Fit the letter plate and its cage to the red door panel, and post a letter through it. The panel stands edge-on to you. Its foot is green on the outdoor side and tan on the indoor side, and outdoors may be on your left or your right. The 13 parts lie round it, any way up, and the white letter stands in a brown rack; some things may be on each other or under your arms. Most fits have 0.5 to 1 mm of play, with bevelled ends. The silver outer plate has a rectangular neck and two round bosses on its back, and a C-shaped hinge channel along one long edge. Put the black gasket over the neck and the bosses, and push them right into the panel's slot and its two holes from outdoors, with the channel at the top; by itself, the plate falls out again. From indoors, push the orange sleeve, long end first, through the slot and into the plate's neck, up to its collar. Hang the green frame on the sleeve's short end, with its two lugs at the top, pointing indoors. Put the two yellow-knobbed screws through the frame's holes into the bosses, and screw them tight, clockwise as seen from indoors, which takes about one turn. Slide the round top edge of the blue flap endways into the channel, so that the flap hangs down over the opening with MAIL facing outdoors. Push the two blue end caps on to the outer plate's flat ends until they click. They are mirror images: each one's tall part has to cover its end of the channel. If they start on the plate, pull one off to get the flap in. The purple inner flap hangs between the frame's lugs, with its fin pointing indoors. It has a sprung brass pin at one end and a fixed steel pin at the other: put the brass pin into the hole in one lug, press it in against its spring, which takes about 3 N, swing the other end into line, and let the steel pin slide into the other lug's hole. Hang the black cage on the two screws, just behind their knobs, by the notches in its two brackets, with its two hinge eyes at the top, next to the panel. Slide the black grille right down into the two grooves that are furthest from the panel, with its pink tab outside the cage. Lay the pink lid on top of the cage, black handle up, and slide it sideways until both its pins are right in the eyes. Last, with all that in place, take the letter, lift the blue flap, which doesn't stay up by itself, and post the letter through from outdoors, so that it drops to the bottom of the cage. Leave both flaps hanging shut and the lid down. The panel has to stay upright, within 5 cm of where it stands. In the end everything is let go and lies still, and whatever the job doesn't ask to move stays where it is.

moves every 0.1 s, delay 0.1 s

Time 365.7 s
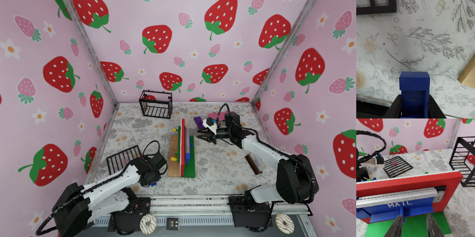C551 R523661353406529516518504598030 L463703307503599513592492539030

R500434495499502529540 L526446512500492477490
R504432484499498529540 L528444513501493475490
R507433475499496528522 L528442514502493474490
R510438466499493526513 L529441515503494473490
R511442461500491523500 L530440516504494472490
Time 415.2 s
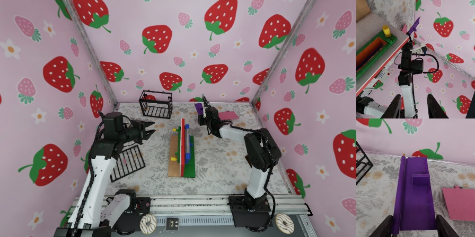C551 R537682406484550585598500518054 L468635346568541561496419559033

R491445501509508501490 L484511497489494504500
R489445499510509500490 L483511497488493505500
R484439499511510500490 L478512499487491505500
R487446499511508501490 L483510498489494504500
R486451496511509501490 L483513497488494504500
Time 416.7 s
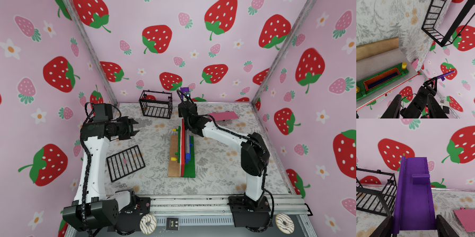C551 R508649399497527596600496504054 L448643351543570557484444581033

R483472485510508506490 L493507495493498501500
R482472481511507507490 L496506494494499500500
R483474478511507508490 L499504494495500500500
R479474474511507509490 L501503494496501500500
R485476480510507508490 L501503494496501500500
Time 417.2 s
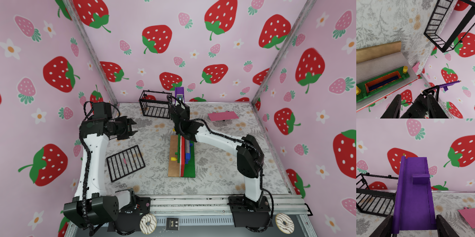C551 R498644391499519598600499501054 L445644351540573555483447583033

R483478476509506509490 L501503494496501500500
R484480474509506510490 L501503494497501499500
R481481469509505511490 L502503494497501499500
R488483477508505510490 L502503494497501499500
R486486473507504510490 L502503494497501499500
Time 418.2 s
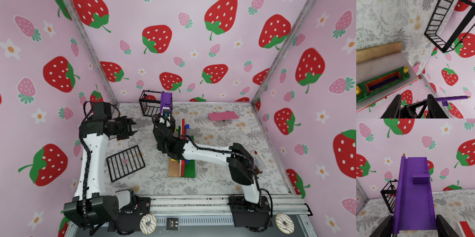C551 R478639367496504600599515503054 L445645350540574554483448583033

R487513466504501507490 L502502496
R491511474503501506490 L501501498
R489513472502499505490
R490515472502498505490
R488519468502497505490
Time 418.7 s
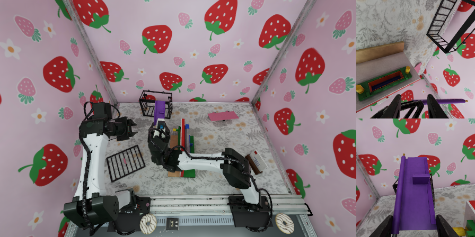C551 R473644357493501600597522507054 L445645349540574553483449584033

R492517476502499504490
R491521475502497503490
R492523476502496503490
R490528474502494502490
R492522480501495502490
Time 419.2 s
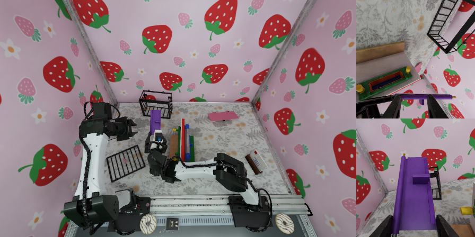C551 R467654347486499599596526513054 L445645349541575553483450585033

R491525480501494501490
R491526481502492501490
R489533480502490500490
R491528483502491499490
R484522491502491499490
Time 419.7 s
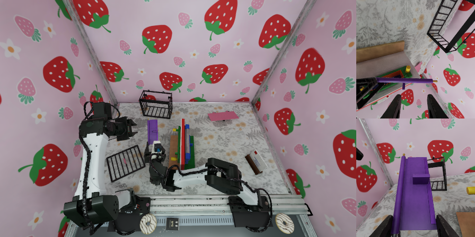C551 R464665341479499598595525521054 L446645349541574553483449585033

R479516499502490499490
R482508501502492500490
R482496506502494500490
R485484511502497502490
R485478515502498502490
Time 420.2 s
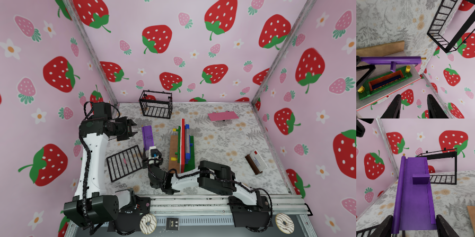C551 R458673339470498595593523530054 L446645349541574553483449585033

R488483515
R491493509
R492498506500499496490
R492498505500499496490
R492496506
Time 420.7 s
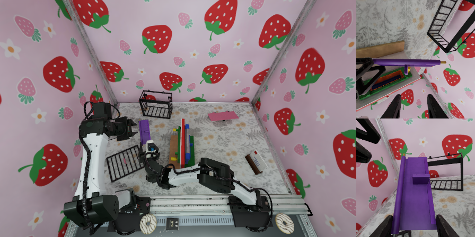C551 R454667344469497595592525531054 L446645349541574553483449585033

R494494507
R494494508
R494494507
R495496505
R497497503
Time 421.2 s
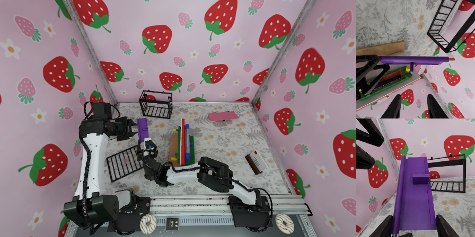C551 R452666346469497595592525531054 L446645349541574553483449585033

R498498502
R498498501
R498497501
R499497501
R499497501
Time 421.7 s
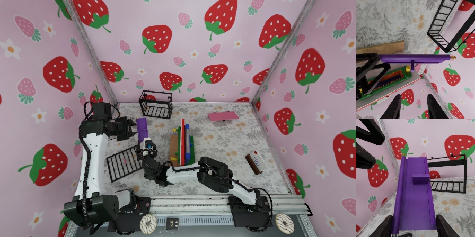C551 R451666346469497595592524531054 L446645349541574553483449585033

R499497501
R499497501
R499497501
R499497501
R500497501
R500498501
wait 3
L503504503
L505509506
L507514509
L508519512499498500500
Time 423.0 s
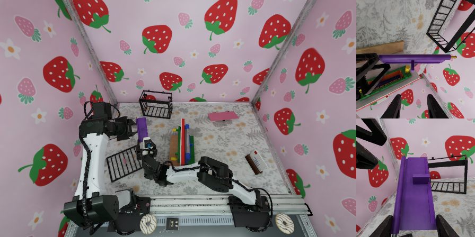C551 R451666346469497595592523531054 L446645350541574553483449584033

L508522513
L507521514499497501500
L506521514499497501500
L506521514500497501500
L504516511
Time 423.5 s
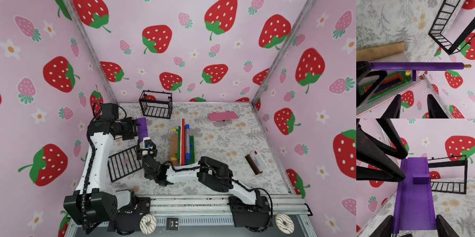C551 R451666347469497595592523531054 L449651354542575552483450585033

L503515511
L503514510
L504516509
L503514507
L503513507
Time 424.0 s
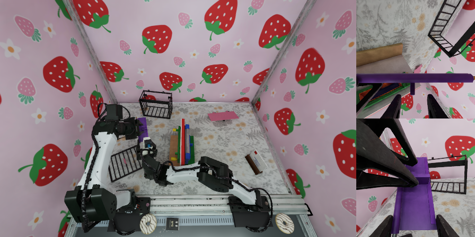C551 R451666347469497595592523531054 L451655357541574553483449585033

L503513506
L504515506
L504515506
L503512505
L502510503
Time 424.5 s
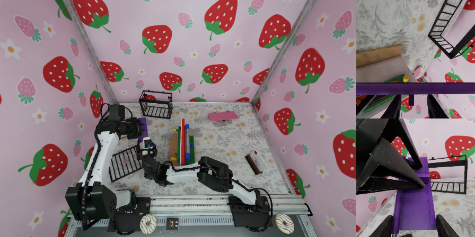C551 R451666347469497595592523531054 L452657359541574553482449584033

L501508502
L501509501
L501509501
L501509500
L501509500
L501509500
L501509500
L501509500
L501509500
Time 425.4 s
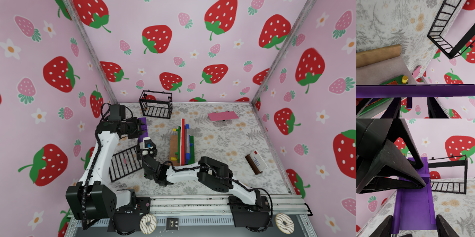C551 R451666347469497595592523531054 L452657359541574554482449584033

L501507500
L500504501
hold
hold
hold
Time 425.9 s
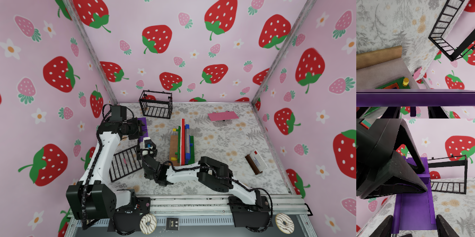C551 R451666347469497595592523531054 L452659359540575553482450584033

hold
L500501500499499500468
L500500500499499500468
L500500500499500500488
hold
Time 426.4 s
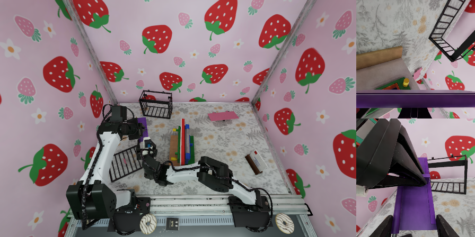C551 R451666347469497595592523531054 L452659359540575553482450585006

L500499500500500500495
L500499500500500500495
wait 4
R500499500500500501528
R500499500500500501527
R500499500500500501524
hold
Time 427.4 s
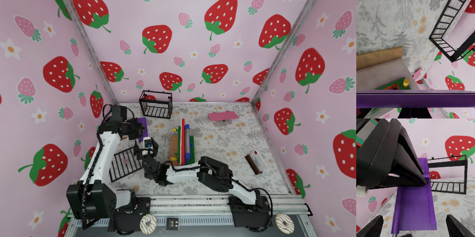C551 R451666347469497595592523531080 L452660359540575553481450585006

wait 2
R502500494
R503500489
R506501483
R509502481
R509502480
R509498483
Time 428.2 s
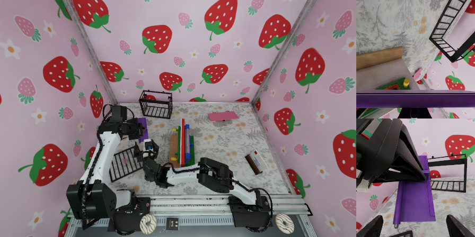C551 R452667343468497595592523532080 L452660359540575553481451585006

R510496488 L500498500
R511496490
R510497490 L500498501
R509498489 L500498501
R509499489 L500498501
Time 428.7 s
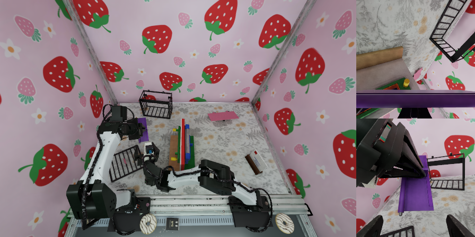C551 R453666339468497595592525532080 L452660359540575552481451585006

R508500491 L500498501
R508500495 L500498501
R507499497 L500498501
R507499497 L500498501
R506499497
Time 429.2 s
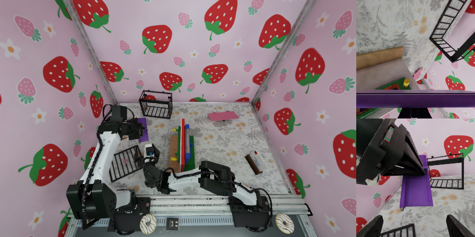C551 R453666338468496595592525532080 L452660359540575553481451585006

R506499497
R506500497
R506500497
R506500497
R506500497
R506500497
R505499498
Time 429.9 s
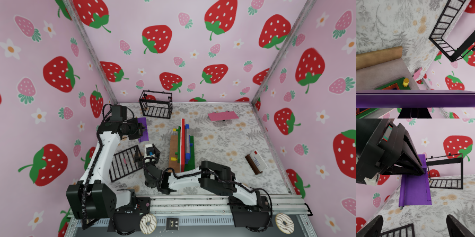C551 R454666337469497595592524531080 L452659359540575553481450585006

R503499498
hold
hold
hold
hold
hold
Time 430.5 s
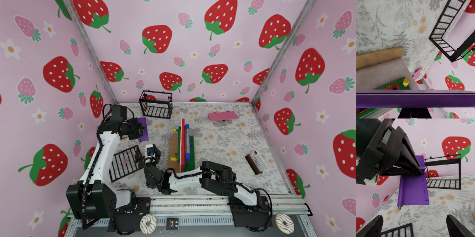C551 R455666337469497595592524531080 L452659359540575553481450585006

hold
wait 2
R500498491500499499500 L502499500501503501495
R500497482499498498500 L504499500503505503495
R505491471499498496500 L506500500504509505495
R509486464499497494500 L508502500505513507495
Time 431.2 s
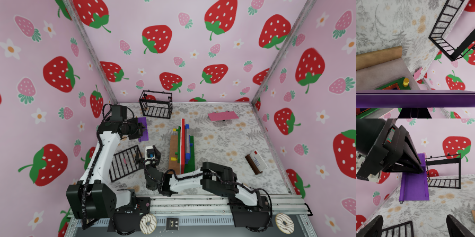C551 R455665333468497595592523532080 L453659359540575553484449585006

R512486466499498493500 L507503500506514507495
R519483486499501492500 L506504500506515507495
R526483506500504489500 L507504500507516508495
R529485517500506487500 L508506500506517508495
R529488530500507488460 L509506500507517508495
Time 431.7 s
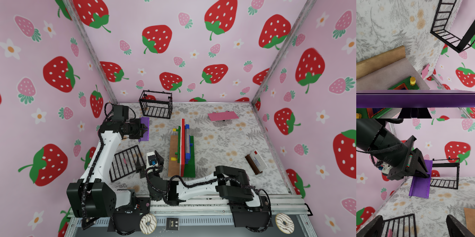C551 R461655323465499593592519535080 L455660359542575551502444583006

R526493536499507488460 L508506500507517508495
R524498540499507487474 L508506499507517507495
R515505528499504488494 L506505500505513505495
R514505527499503489500 L506506499505513505495
R515504529498502489500 L506507499506514506495
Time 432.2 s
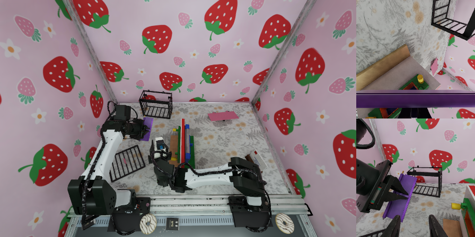C551 R472648336475501597596512525036 L457661359545576548520439577006

R519501535498502489500 L508507499507516507495
R515501529498502492500 L506507499505513505495
R515501528498502492500 L506508499505513505495
R515504528498501491500 L506509499506514505495
R518504534497501490500 L507509498507516506495
